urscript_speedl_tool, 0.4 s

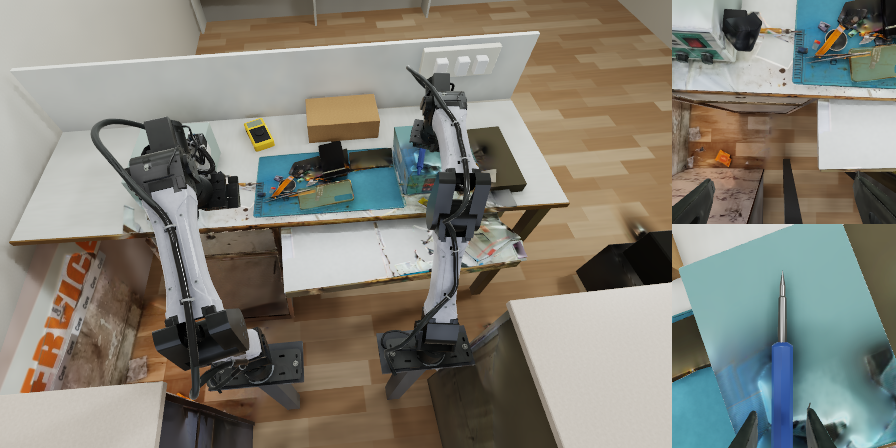R 238 724 735, 6 91 42, 97 5 -25, 30. L -274 589 452, -4 87 48, 99 -1 10, 92. Camera 910, -2 84 55, 100 2 0

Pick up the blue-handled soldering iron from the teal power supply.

speedl(in_tool([-0.011, -0.001, 0.027, 0.01, 0.00, 0.00]), a=5) # right
rq_move(174) # right
speedl(in_tool([0.000, 0.000, 0.000, 0.00, 0.00, 0.00]), a=5) # left
rq_move(0) # left
